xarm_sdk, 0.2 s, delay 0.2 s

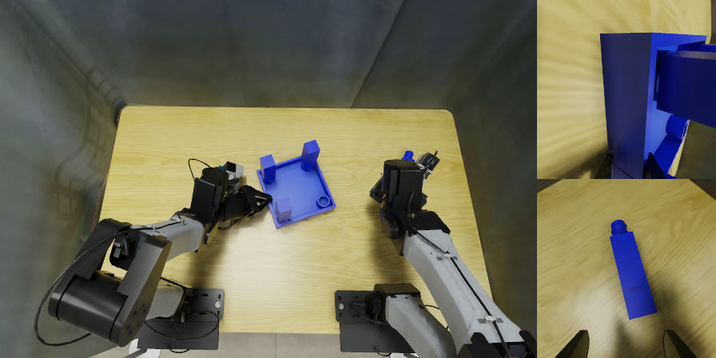R 274 -287 75, 55 -39 -73, -60 -80 -2, 56. L 250 37 23, 33 -74 -58, 20 -55 81, 23. Camera 39 25 781, 33 1 -94, 1 -100 0
right.set_servo_cartesian([274.1, -286.7, 75.5, -178.1, -42.7, -38.3])
right.set_gripper_position(513)
left.set_servo_cartesian([249.7, 36.5, 23.0, 125.5, -1.9, 22.7])
left.set_gripper_position(212)

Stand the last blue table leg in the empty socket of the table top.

right.set_servo_cartesian([271.1, -290.9, 67.2, -180.2, -44.1, -31.9])
right.set_gripper_position(505)
left.set_servo_cartesian([244.0, 41.6, 11.3, 128.3, -0.8, 23.7])
left.set_gripper_position(174)
